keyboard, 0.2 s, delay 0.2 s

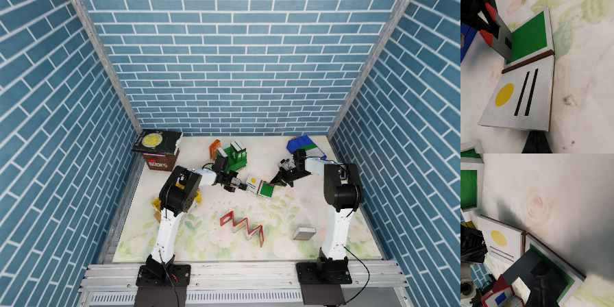R 224 861 534, -71 71 6, 70 71 -13, 0. L 75 879 531, 80 60 9, -34 56 -76, 0. Camera 895, 1 76 65, 100 -1 0

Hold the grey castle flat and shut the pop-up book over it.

R> a4 f7 s10
